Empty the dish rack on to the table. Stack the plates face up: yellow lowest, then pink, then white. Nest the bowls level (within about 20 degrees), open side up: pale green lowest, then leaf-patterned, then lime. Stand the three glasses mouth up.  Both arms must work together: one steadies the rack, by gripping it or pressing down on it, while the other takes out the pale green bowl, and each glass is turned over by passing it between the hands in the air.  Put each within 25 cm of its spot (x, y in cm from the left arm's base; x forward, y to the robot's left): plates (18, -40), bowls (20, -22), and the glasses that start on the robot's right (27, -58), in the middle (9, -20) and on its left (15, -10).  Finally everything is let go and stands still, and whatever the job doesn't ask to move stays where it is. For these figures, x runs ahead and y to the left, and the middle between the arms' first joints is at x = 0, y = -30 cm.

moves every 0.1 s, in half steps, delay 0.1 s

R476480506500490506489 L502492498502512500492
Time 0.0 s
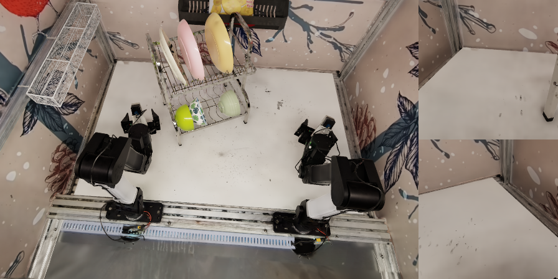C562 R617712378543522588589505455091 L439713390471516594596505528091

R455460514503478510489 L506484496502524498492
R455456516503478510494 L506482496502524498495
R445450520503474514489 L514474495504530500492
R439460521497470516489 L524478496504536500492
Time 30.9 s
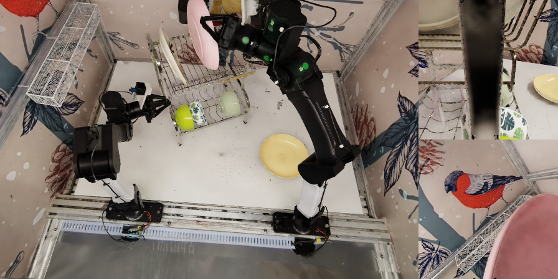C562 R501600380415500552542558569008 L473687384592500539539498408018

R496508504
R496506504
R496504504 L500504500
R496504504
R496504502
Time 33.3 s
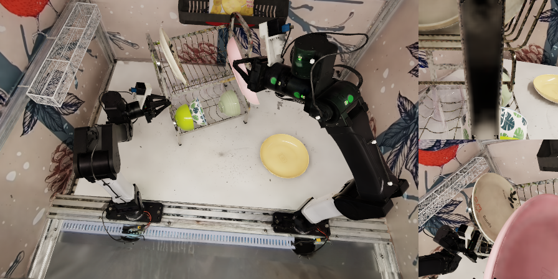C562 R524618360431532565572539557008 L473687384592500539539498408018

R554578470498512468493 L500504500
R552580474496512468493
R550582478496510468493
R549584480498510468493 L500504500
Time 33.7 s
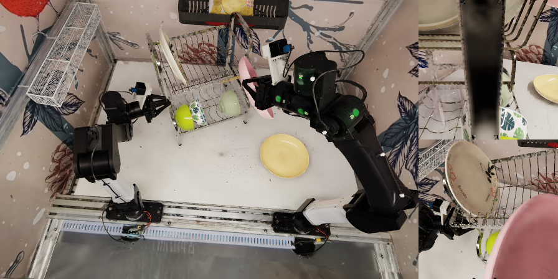C562 R530629356440543567580528553008 L473687384592500539539498408018

R551590480497508466493 L500504500
R539562485498506476493 L500504500
R537560487500506476493 L500504500
R539566489500506474493
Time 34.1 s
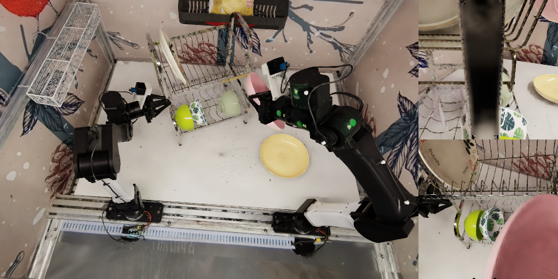C562 R535641354448551568584518551008 L473687384592500539539498408018

R545586486500506470493
R537566489500504476493 L500504500
R537564491502504476493
R537566491504504474493
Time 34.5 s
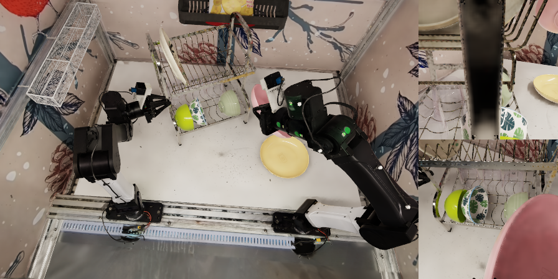C562 R540653352456559568587508550008 L473687384592500539539498408018

R543582491504506470493 L500504500
R536564493504504476493
R536560495506506475493 L500504500
R536562497508506475493
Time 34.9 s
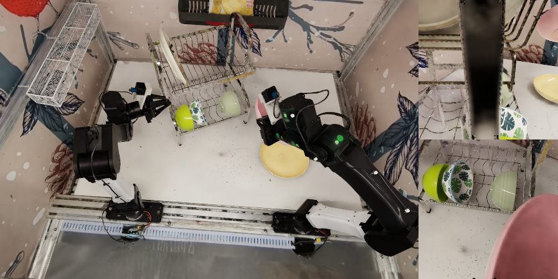C562 R545664350464564568587497549008 L473687384592500539539498408018

R542576493508506471493
R538562495506506475493 L500504500
R538560497508506475493
R538562499510504473493 L500504500
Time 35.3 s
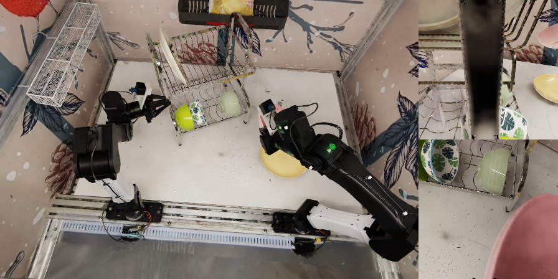C562 R549675349474567569586484548008 L473687384592500539539498408018

R544578495510504469493
R538564497506506473493
R538562497508506475493 L500504500
R540564499510506475493
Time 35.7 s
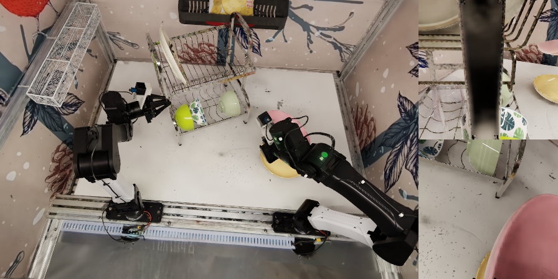C562 R554687347482569570583473548008 L473687384592500539539498408018

R546580494510506471493 L500504500
R540562495508506475493
R538560497508506475493
R540564499510506477493
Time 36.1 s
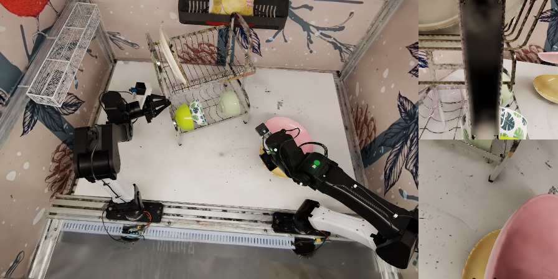C562 R558698346490569572580462547008 L473687384592500539539498408018

R546580496510506475493
R540566497508506477493
R536562499508506479493 L500504500
R532564502511506483493 L500504500
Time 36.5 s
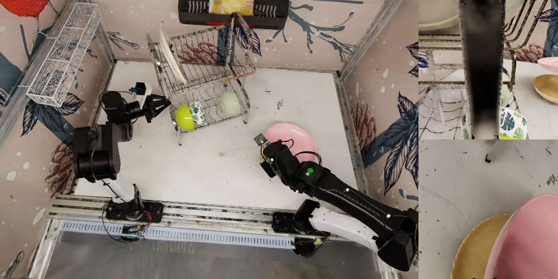C562 R562709345496568573576455546008 L473687384592500539539498408018

R536576497509506481493 L500504500
R530574498507506485493 L500504500
R520562502507506491493
R514554505508506495493 L500504500
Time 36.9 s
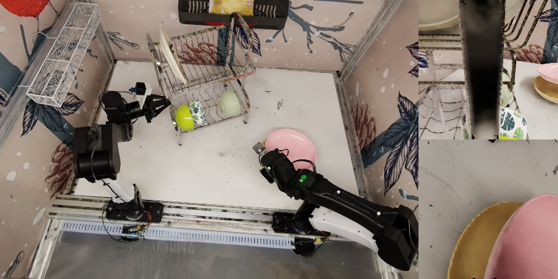C562 R565721344500567575573449545008 L473687384592500539539498408018

R512550505508506495493 L500504500
R514542503506506496493
R514534503506506496493 L500504500
R514526503506506496493
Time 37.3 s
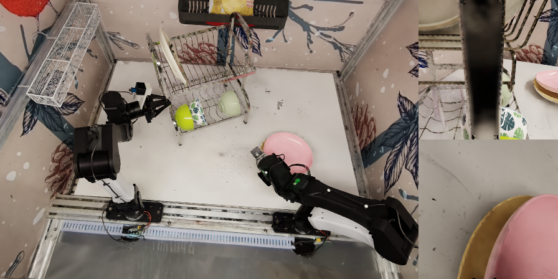C562 R564729345500566575573449545008 L473687384592500539539498408018

R516524501504506494493
R518518499504506494514 L500504500
R520514496502506494513
R524514494501506492511
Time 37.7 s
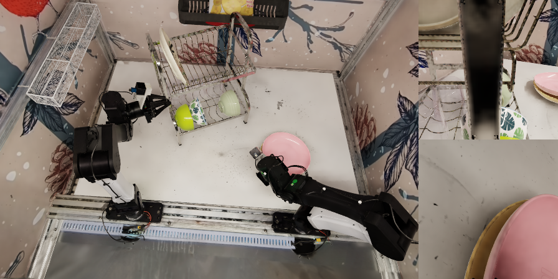C562 R563730346499564577574449544019 L473687384592500539539498408018

R525516492499506492500
R525518490497506490500
R525518488497506490500
R525504484497506492500
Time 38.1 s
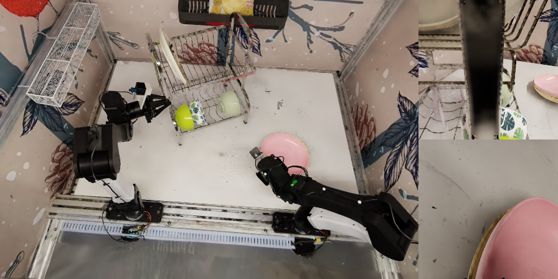C562 R564730346500563577574448543020 L473687384592500539539498408018

R522490478498504494500
R518478469498504496500
R513472461496504496500
R497458466496502500507
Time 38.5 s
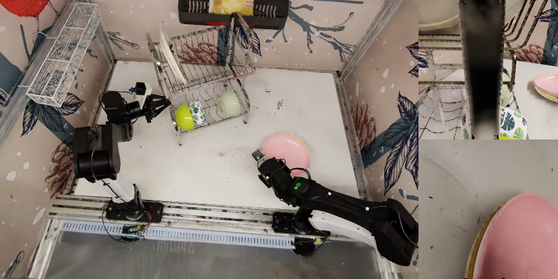C562 R565728343500563578573446543020 L473687384592500539539498408018

R484438477496502504507
R461418495499500512511
R446408508499496516508 L500504500
R431402521502492522512 L500504498
